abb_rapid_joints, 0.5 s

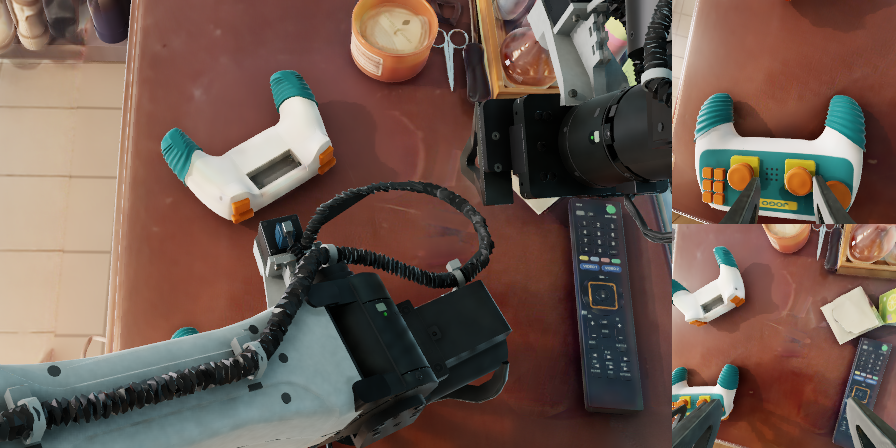R joints 2 76 73 -62 -11 -3, 302 -191 202, 40 20 -89, 15 -98 -15, 89. L joints -66 100 68 -59 -25 -80, 188 -14 70, 37 19 -91, 27 -96 -9, 37. Camera 3 0 703, 44 -8 -89, -4 -100 7
T_ROB_R: MoveAbsJ [1.6,75.9,72.6,-62.3,-10.8,-2.7], vmax, fine, tool0;
T_ROB_R: g_MoveTo 89.3;
T_ROB_L: MoveAbsJ [-65.7,100.1,67.7,-59.0,-24.8,-80.3], vmax, fine, tool0;
T_ROB_L: g_MoveTo 37.3;

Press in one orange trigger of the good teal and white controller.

T_ROB_R: g_MoveTo 89.7;
T_ROB_L: MoveAbsJ [-55.5,98.9,81.3,-69.6,-7.7,-60.2], vmax, fine, tool0;
T_ROB_L: g_MoveTo 77.8;
